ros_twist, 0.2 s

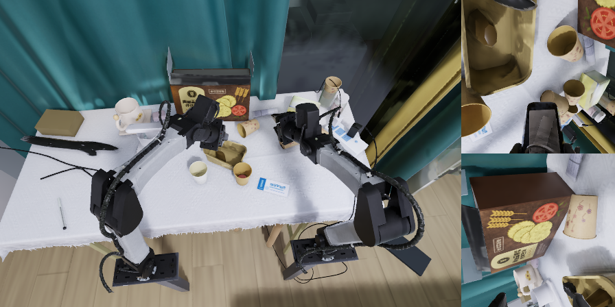R 413 -188 214, 80 34 -49, -46 -18 -87, 47. L 372 8 212, 43 -42 -80, 79 -26 56, 30. Camera -146 13 914, 53 -3 -84, -10 -100 -2

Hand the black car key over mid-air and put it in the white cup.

right_twist: {linear: {x: -0.006, y: 0.005, z: -0.009}, angular: {x: 0.04, y: 0.01, z: 0.04}}
right_gripper: {position: 0.048}
left_twist: {linear: {x: -0.034, y: 0.115, z: -0.020}, angular: {x: 0.37, y: 0.55, z: 0.08}}
left_gripper: {position: 0.025}
